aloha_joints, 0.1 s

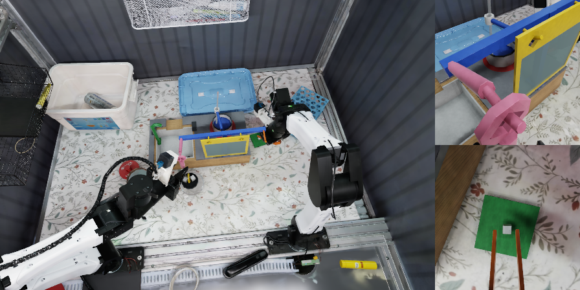R joints 4 97 68 -44 -6 -20, 363 -262 79, 26 13 -96, 43 -90 0, 30. L joints -56 55 31 2 -15 -4, 223 50 204, 71 -60 -35, -65 -76 -3, 36. Camera -91 -49 923, 46 -3 -89, -10 -99 -2
[-0.984, 0.955, 0.536, 0.038, -0.264, -0.069, 0.38, 0.072, 1.695, 1.182, -0.774, -0.102, -0.356, 0.33]

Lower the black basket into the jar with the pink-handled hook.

[-0.967, 0.997, 0.549, 0.055, -0.245, -0.044, 0.38, 0.072, 1.695, 1.182, -0.773, -0.102, -0.356, 0.33]
